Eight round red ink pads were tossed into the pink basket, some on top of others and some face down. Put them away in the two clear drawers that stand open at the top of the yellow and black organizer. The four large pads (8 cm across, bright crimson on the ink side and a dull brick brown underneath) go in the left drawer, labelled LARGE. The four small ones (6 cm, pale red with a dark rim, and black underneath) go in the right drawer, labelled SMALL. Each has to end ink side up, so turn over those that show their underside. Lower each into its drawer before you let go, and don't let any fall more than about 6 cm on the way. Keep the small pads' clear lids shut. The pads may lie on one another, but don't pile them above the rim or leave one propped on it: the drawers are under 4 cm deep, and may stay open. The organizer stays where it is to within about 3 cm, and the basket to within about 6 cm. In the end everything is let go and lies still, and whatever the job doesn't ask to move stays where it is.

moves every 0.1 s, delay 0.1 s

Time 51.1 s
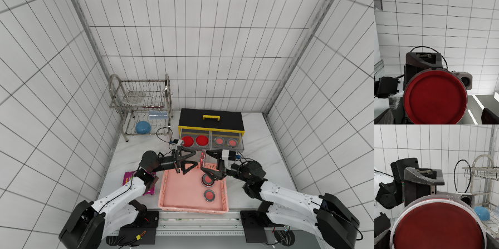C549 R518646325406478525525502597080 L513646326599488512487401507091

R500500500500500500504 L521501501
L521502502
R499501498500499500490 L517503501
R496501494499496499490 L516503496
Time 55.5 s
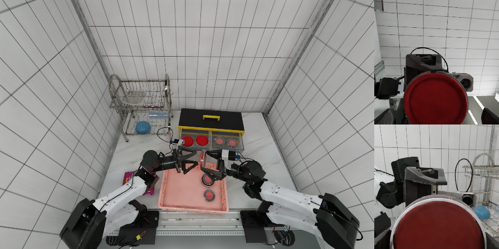C549 R518646325406478525525503597080 L513647328598488513488401506091

R500498500501500500504
hold
R501499500501500500490
L501500501
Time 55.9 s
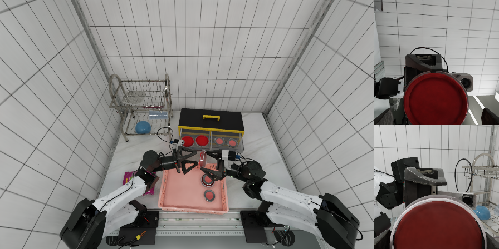C549 R518646325406478525525503597080 L513647328598488513487401506091

R501499500501500500504 L503501500
L504501500500501500500
R500500501500500500490 L505501500
L506502500
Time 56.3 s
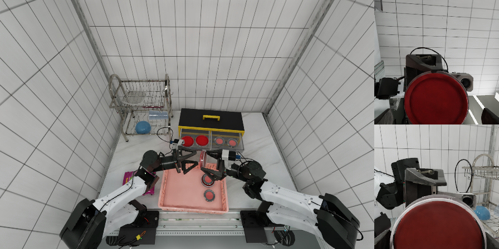C549 R518646325406478525525503597080 L513647328598488513487401506091

R500500500500500500504 L506502499
L505501500
R500500500500500500490 L504500500
L504500501
